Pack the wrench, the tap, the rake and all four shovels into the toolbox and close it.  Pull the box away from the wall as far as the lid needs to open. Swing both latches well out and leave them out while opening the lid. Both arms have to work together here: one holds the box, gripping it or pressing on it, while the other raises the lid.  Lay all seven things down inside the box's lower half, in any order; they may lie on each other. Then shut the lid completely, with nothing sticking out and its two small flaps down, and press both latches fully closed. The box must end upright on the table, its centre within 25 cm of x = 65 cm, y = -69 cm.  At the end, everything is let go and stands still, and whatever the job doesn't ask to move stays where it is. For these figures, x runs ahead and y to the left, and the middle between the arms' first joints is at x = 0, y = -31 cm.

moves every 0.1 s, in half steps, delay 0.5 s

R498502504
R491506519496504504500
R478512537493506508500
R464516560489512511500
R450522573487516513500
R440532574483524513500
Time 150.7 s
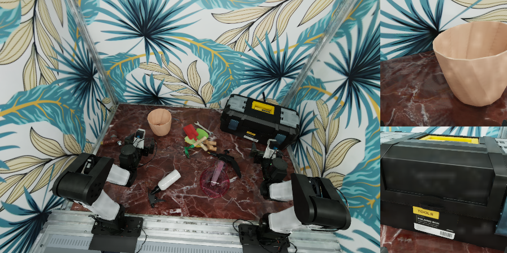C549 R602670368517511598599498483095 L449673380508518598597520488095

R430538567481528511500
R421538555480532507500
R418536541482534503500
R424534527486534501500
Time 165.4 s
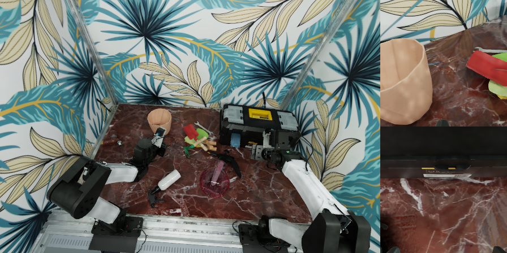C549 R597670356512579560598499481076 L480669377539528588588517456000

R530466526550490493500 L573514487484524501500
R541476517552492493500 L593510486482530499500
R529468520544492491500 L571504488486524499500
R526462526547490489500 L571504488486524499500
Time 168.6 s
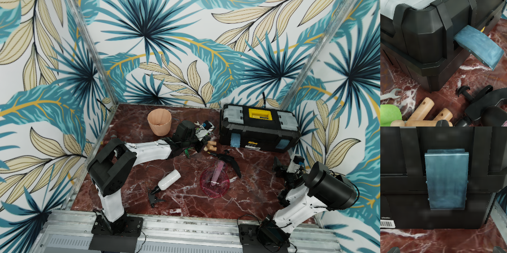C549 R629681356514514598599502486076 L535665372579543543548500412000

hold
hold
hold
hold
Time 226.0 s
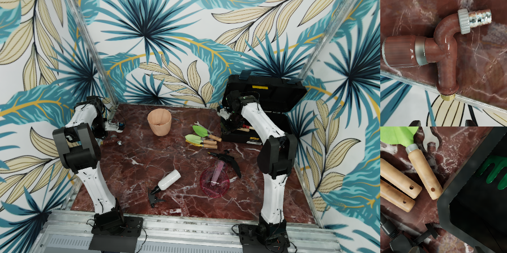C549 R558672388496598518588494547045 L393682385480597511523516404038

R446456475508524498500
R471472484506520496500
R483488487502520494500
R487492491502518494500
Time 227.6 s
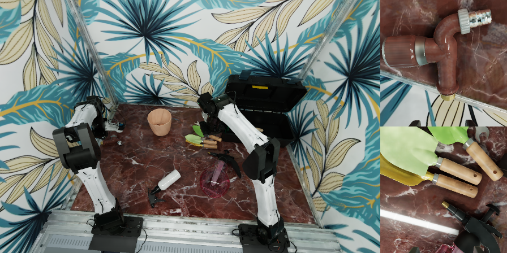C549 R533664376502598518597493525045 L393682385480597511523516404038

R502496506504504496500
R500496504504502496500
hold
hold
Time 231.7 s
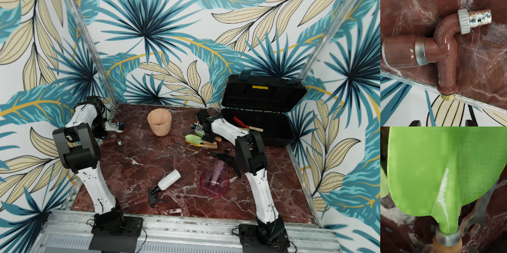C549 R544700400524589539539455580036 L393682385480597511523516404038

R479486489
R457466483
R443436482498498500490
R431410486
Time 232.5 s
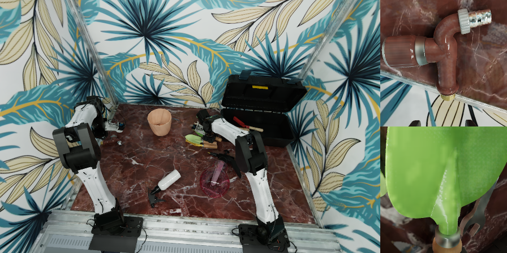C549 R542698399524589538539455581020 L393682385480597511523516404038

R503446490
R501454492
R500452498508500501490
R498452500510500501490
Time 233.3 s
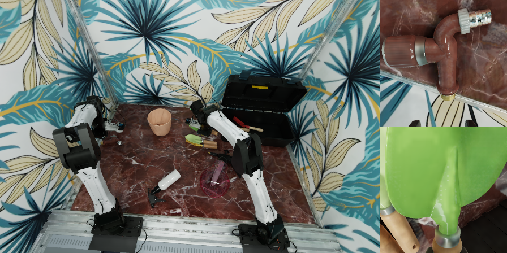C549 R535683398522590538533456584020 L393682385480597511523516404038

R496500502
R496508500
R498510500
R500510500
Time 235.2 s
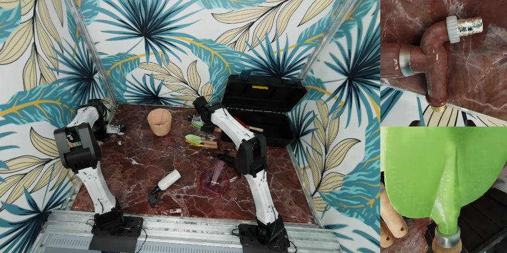C549 R542676399523588541531454583020 L394687383481598509525514404038

R575478515502492508490 L492548506
R561474512504494508490 L494544506
R565470516506494508490 L492542506
R567472516506492508490 L492538504
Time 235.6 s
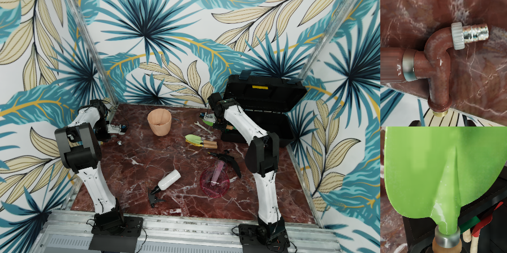C549 R557674401525588540532454583020 L394687384480597511527516405038

R573476515504492508490 L490538505
R557476512504492506490 L492534502
R563474514504492506490 L492536502
R565474514506492506490 L494536502
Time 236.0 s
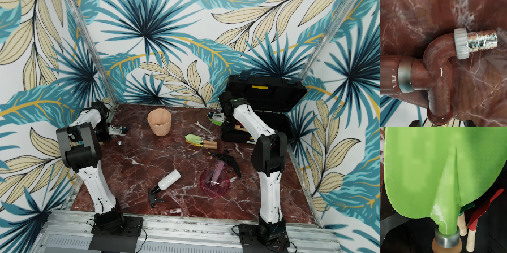C549 R569674403524589538533455583020 L394692385480597511527516405038

R573474515506490506490 L494540500
R557474514508492505490 L494536500
R563474516508492505490 L494528498
R565474518510490505490 L494520498
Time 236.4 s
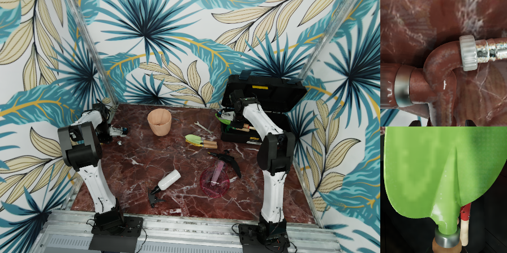C549 R580674405524590537533457584020 L394695386480597512527517405038

R573474519510488505490 L496516496
R555474519510490505490 L496516496
R561474520510490505490 L496516494
R564474524512488503490 L496516494
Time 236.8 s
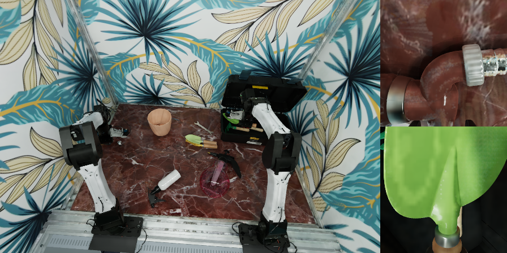C549 R592674406523590537532457584020 L393698387480597511527517405038

R574478529512488503490 L498512496
R558488524510488503490 L498506498
R564496524508490503490 L498500500500500500462
R566506524506488506490 L498498500500502500462
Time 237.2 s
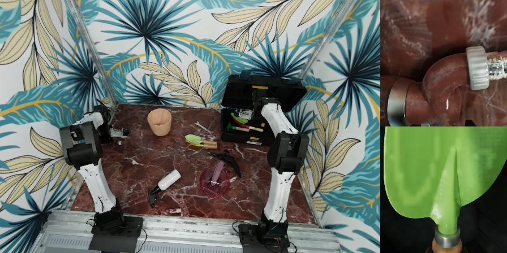C549 R603673407523590538532457584020 L393698387480597512527517405038

R576508527506488506490 L498498500500500500473
R558508522504488506490 L500498498500500500473
R561514518502488504490 L500498498500500500473
R561520518502486504490
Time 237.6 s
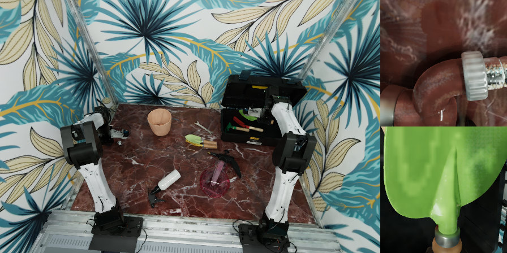C549 R615670409523588542530453583020 L393700386480597511527516405027

R569528520500484504490
R547528513500486506490
R532550504494484504490
R512572499492480504490
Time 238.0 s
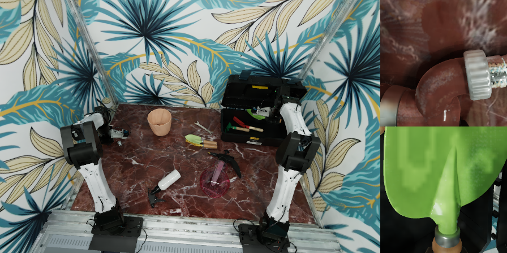C549 R627670412522587544529451582020 L393700386480597511527516405027

R504592504490478505490
R500584506492482504490
R499584510494484504490
R499580510496486504490
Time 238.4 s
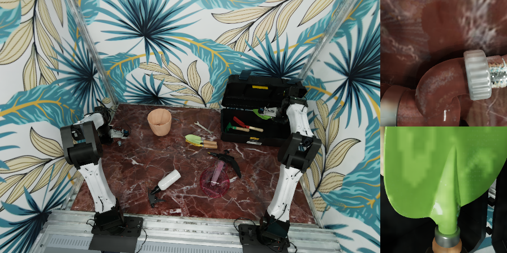C549 R637673414522587545526450583020 L393700386480597511526516405027

R499580510500488504490
R499586508500490504490
R498566506502492506520 L504476500
R499538508504494506520 L510452499
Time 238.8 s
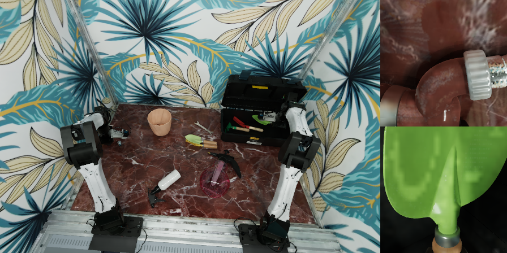C549 R637684414518589541519456588020 L393700386480597511526516405027

R496478502506494506517 L520424499
R493436490504494506500 L530398498
R491392485506494504500 L541372507506500502490
R491346487512494501500 L551356511510500503490
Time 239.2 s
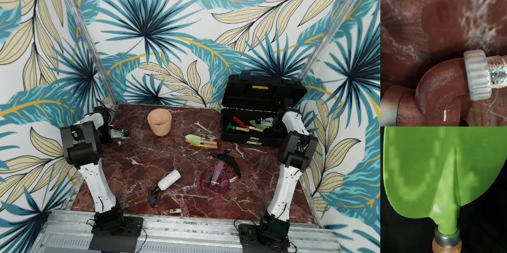C549 R637695414518590539517458589022 L393700386480597511526516405027

R461334480512494503500 L557366508510500501490
R430348472508492505500 L554384501506500502490
R407406460497494508500 L536420498
R391456461489494511500 L522448499
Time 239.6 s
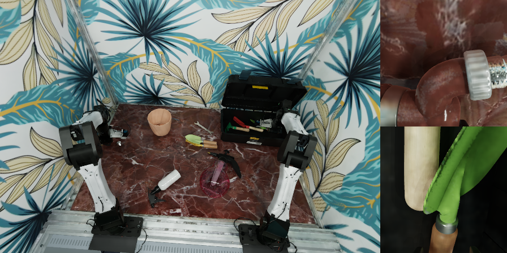C549 R636693413517591539516459590039 L395693383481598506527512404027

R393490461483496513500 L512464501
R428504462483500511500 L510464507508498501490
R435500460485502509500 L509464513510500501490
R433494458487502509500 L509464515510500501490
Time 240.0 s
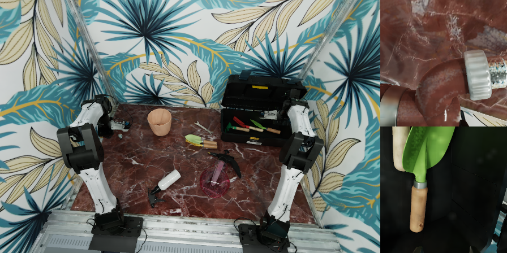C549 R631670412518588545514453587039 L402678384481598509526514404027

R417490457485502509500 L507466516510500503490
R428484464488500507500 L507472514510500501490
R428482464490500507500 L504484506
R430480462490502507500 L500496502
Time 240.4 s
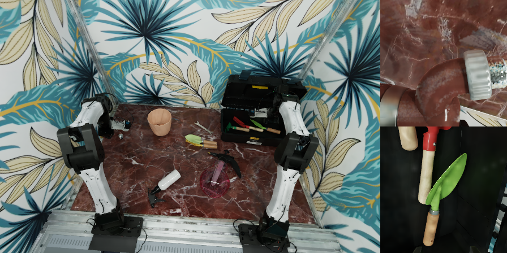C549 R616670409513591539513459591039 L402678383481598506527511404027

R423480459489502509500 L498504502
R436482464491502509500 L498506502
R432488462489502509539 L498506502
R432488462490502507539 L498506500
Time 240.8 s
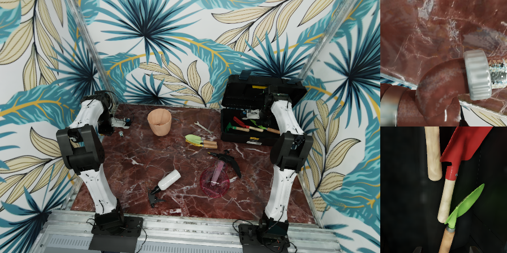C549 R604672406510594532512467593039 L403673384480597511527516405027

R419488461488502507520 L498506500
R434488466490500507500 L498506500
R434490464491502509500 L498506500
R434492466493502508500 L498504500
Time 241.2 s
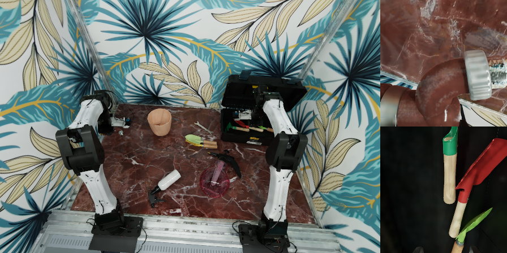C549 R593671403508596528513472595057 L403673384480597511527516405027

R424496465491502509500 L500504500
R434496466492500506500 L500504500
R432500464490502507500 L500504500
R432504464488502507500 L498504500
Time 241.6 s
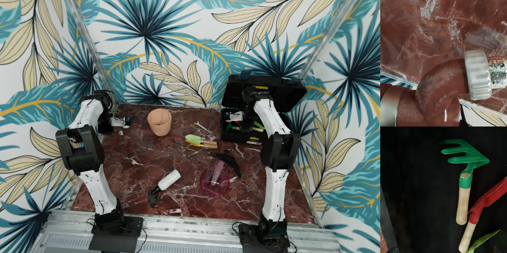C549 R581672399506597523512476596077 L403673384480597511527516405027

R423510461486502507500 L500504500
R438508466488502507500 L500504500
R434516468488502507500 L500504500
R436522468486504507500 L500504500
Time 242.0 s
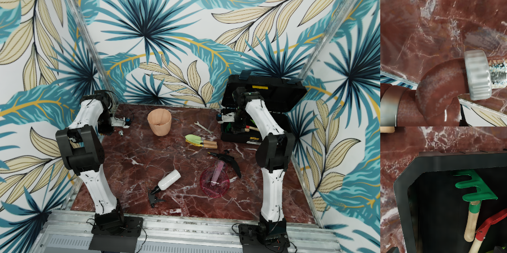C549 R569672397504598521511478597077 L403673384480597511527516405027

R432524468484502507500 L500504500
R432526470484500507500
R456524475484502505500
R466522476484502505500
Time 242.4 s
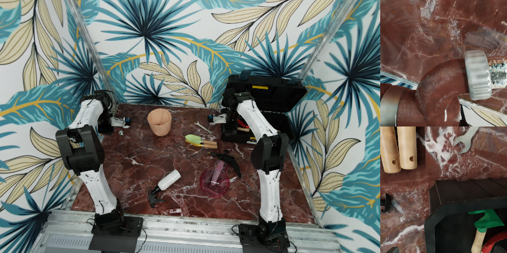C549 R558672393503598519511480597077 L403673384480597511527516405027

R471520478486502507500
R468520476486502507500
R466520474486500507500
R468522476486500505500
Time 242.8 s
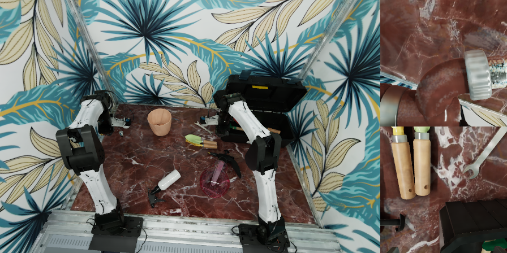C549 R548673391502598517511483598077 L403673384480598510527516405027

R473520480486500505500
R475520480486500505500
R477518479486500507500
R479518477486500507500
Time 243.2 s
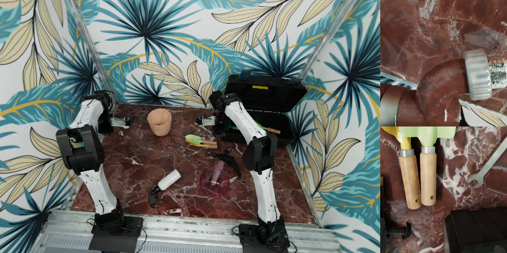C549 R545674389501599516512484598077 L403674384480598510527516405027

R483518479488500505500
R487518483488498505500
R489516485488498505500
R491516485488498505500
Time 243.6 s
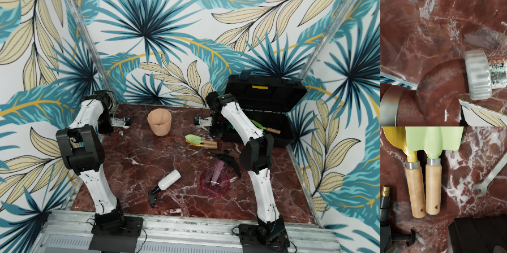C549 R542675389501599515512485598077 L403674384480598510527516405027

R493516484488498505500
R493516482488498505500
R493516486490500503500
R497512490492500502500
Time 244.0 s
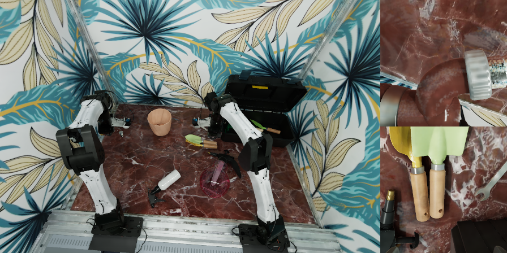C549 R540675388501599514512486598077 L403674384480598510527516405027

R498508492
R500502496
hold
hold
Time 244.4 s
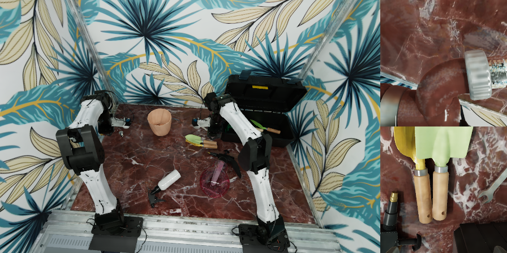C549 R540676387499599512512488599077 L403674384480598510527516405027

hold
R498528500494502496487 L524500497500506502490
R494556500488502495487 L550500493500512502490
R494556500488502495492 L548500493500512500490
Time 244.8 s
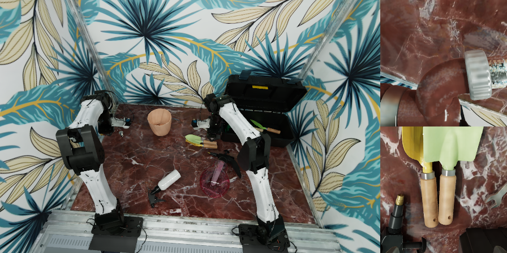C549 R539677386498600509512491599077 L403674384480598510527516405027

R494570498488502493500 L561492488502516500490
R494568498490502495500 L563480488506516500490
R494566500 L575478483506518500490
R496572502 L583478485506520500490
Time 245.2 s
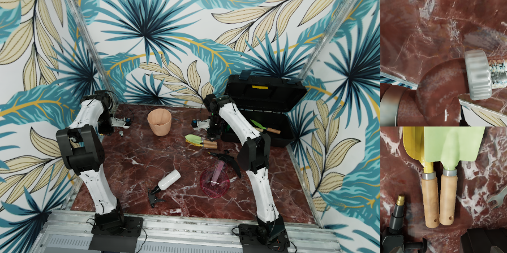C549 R539679386499600507513493599065 L405675384480597510525515404027

R496566506 L583480485506520500490
R493550514506498502500 L579484483506518500490
R491540519508500503500 L577484483506518500490
R493540516508500503500 L577484483506516500490
